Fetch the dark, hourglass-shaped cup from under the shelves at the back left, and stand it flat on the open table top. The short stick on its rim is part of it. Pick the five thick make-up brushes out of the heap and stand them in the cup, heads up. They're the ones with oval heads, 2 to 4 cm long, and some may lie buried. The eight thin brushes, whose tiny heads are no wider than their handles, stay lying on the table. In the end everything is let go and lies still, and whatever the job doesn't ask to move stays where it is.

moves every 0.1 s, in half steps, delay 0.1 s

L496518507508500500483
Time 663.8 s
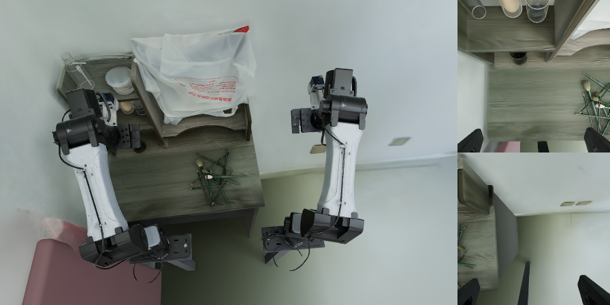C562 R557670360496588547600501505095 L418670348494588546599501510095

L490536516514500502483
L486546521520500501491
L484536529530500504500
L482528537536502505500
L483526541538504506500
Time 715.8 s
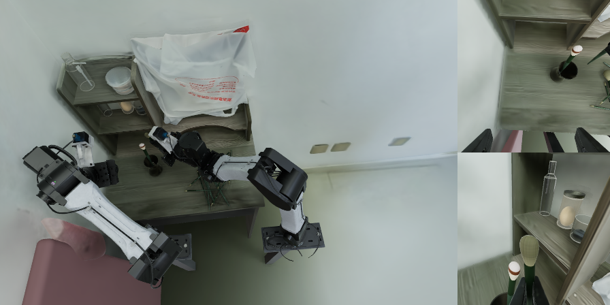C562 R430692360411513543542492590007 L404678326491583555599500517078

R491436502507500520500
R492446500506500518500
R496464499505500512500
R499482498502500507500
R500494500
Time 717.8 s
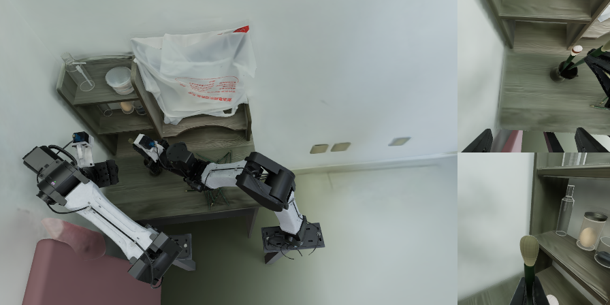C562 R419688351409501542542494591007 L404678326491583555599500517078

R503572503505504497500
R504566499503502495500
R503556497503500495500
R503548497505500495500
R503546495504500493500
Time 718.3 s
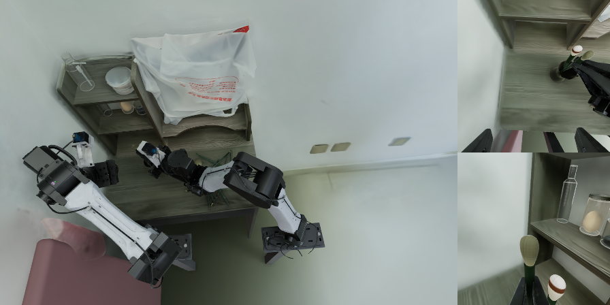C562 R418698352410501544543493590007 L404678326491583555599500517078

R503548495504500493500
R503546495502500492500
R505546495502500492500
R505546495501500490500
R507546496501500490500
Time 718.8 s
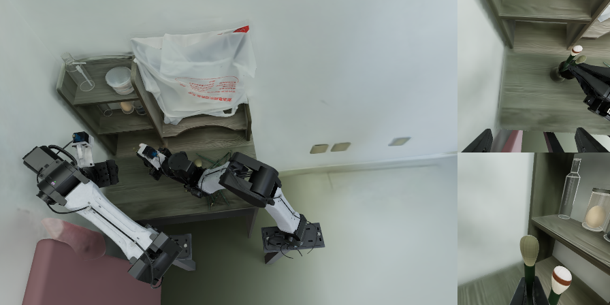C562 R417702352410501544543491590007 L404678326491583555599500517078

R507538498500500492500
R506534500500500492500
R507530498500500492500
R507530498500500494500
R507530498500500494500
R507530498500500494500
R507530498500500494500
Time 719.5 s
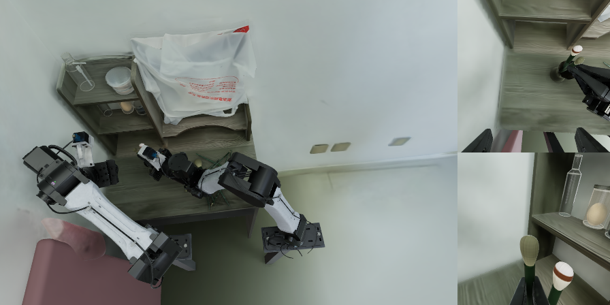C562 R417703352410502544543491590007 L404678326491583555599500517078

R506528500500500494500
R504518499
R502506501
hold
hold
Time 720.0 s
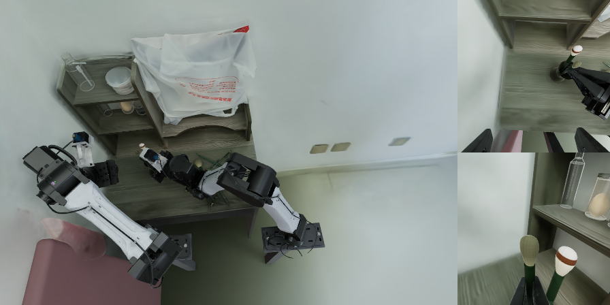C562 R418707351410505544543490590007 L404678326491583555599500517078

hold
R499498502502500501515
R500500500500500500515
R499500502500500500510
hold
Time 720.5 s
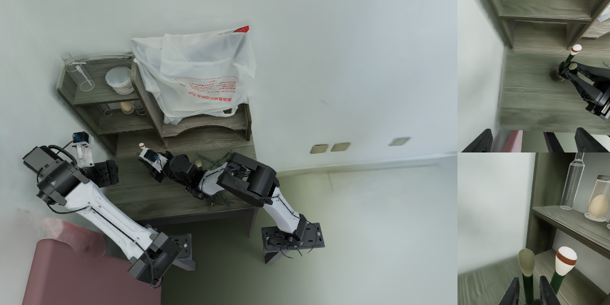C562 R418706351410504544543489590021 L404678326491583555599500517078

hold
hold
R526496488
R554490477497500497500
R556486476
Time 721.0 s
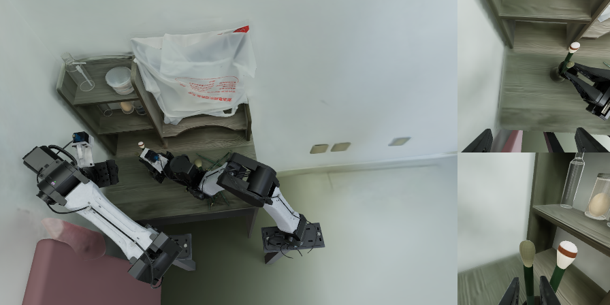C562 R420709351410507544543489590021 L404678326491583555599500517078

R554462483489508495500
R549456494482514491500
R553482502470520480500
R550506505464522474500
R550532507457524466500
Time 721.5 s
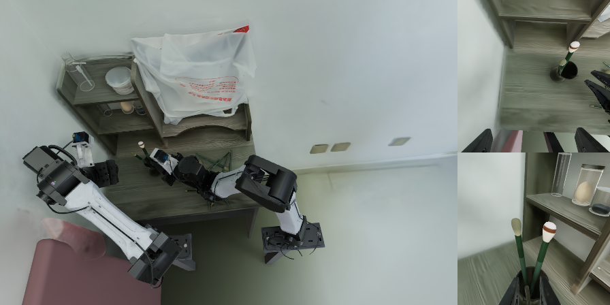C562 R430705348414516548547493588021 L404678326491583555599500517078

R550542507456524463500
R547534508456526463500
R547518510457526466500
R549512511459526468500
R554514508459526466500
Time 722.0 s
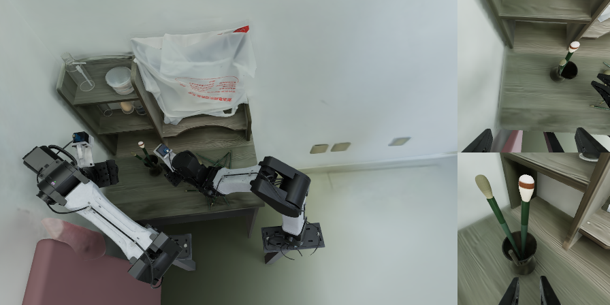C562 R437713349427546550558503582021 L404678326491583555599500517078

R560516510459528466500
R562516508458528464500
R562516506457528466500
R565518503458528464500
R566530501456526462500
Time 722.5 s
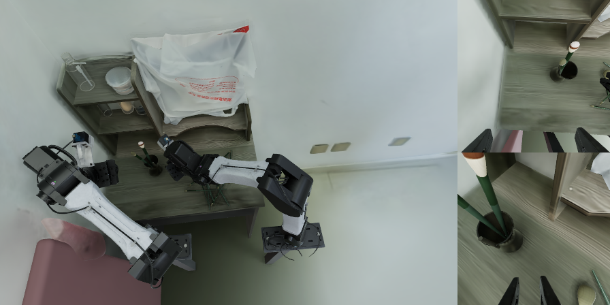C562 R444715352444568547570509571021 L404678326491583555599500517078

R567542497455526459500
R568544493453524459500
R569540489453524459500
R568534487453524460500
R566530484454524461500
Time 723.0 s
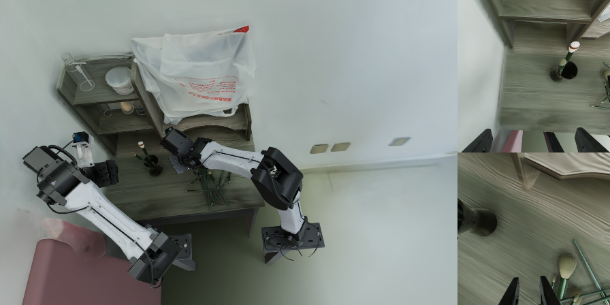C562 R452720355466587536581508558021 L404678326491583555599500517078

R557522480463518469500
R556520478466516472500
R551514478467514475500
R545510485469514475500
R539508486475512479500
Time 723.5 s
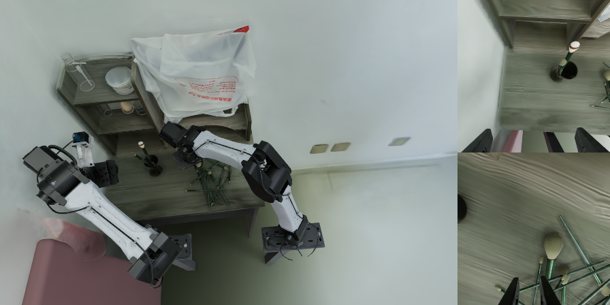C562 R458724355483596521588505548021 L404678326491583555599500517078

R540508482475512479500
R539506477475512479500
R538506481473514478500
R540506482473514478500
R536504481478512482500
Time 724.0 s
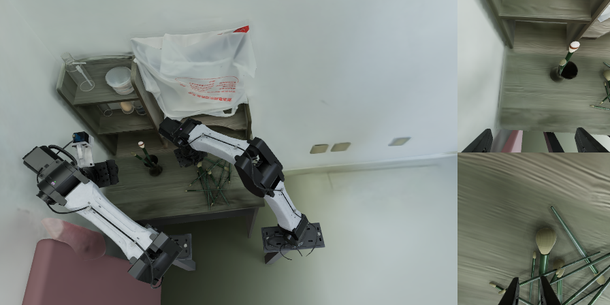C562 R461726355492599512591502542021 L404678326491583555599500517078

R533498478483508485500
R527494478489506489500
R521490483490504491500
R519490484491504494500
R516490486491502494500
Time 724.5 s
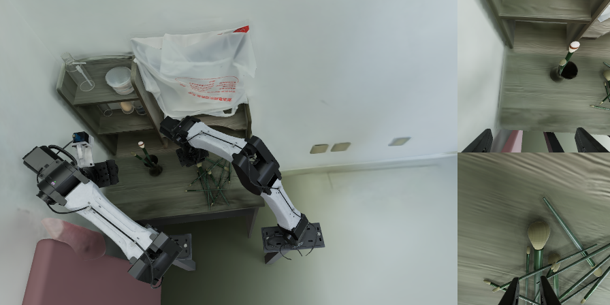C562 R463727355497600507592500539021 L404678326491583555599500517078

R516494486493502494500
R513496489495502495500
R510498494
R505498497
hold
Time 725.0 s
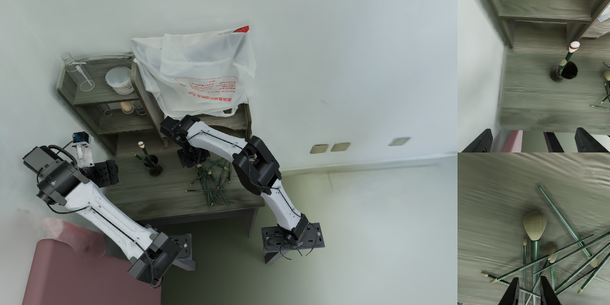C562 R465726353500600503592499538021 L404678326491583555599500517078

hold
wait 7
R502520509
R507540514
R509558513
R509566505
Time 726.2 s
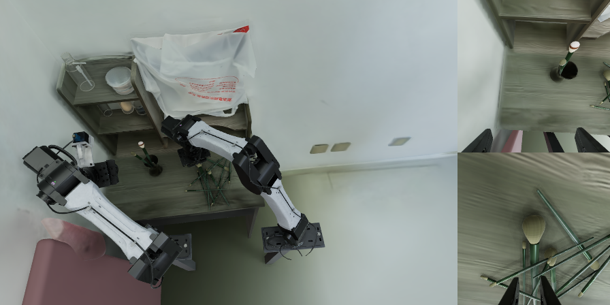C562 R466728354499600504593499537021 L404678326491583555599500517078

R502558501
R498552499
R498548499
R501544496
R503538495
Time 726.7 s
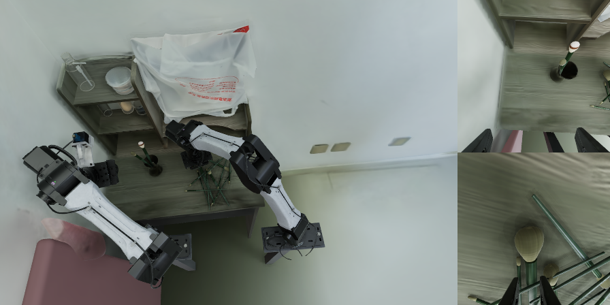C562 R466735355499600504593500536021 L404678326491583555599500517078

R505538495
R506538493
R506540493499496498500
R508536492497496495500
R506528493497496495500
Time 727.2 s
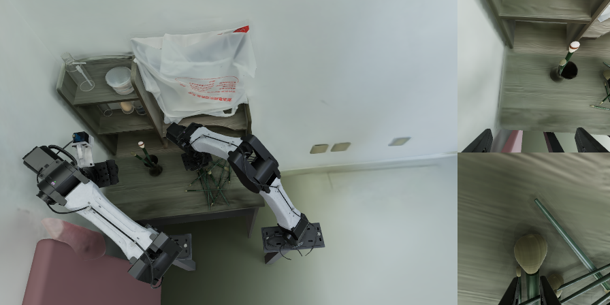C562 R466739355498600505593500536021 L404678326491583555599500517078

R502522494499496498500
R502518494499496498500
R502516494
R504516493497496495500
R504516493497496495500
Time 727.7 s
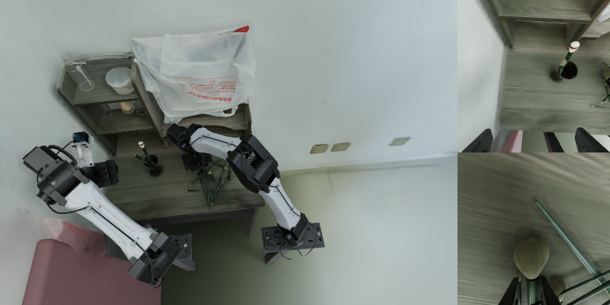C562 R465740355498600505593500536021 L404678326491583555599500517078

R504516493497496495500
R504512493
R503508495
R505504497
R505504497
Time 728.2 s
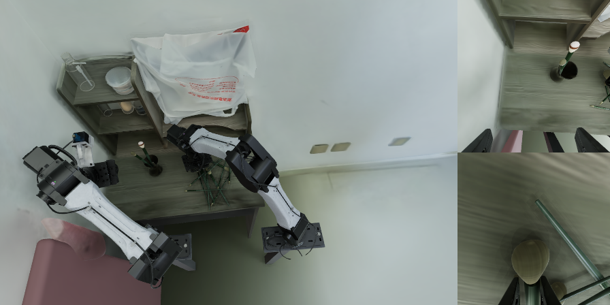C562 R466742355499600504593499537021 L404678326491583555599500517078

R505504497
R505504497
R505504497
hold
hold
hold
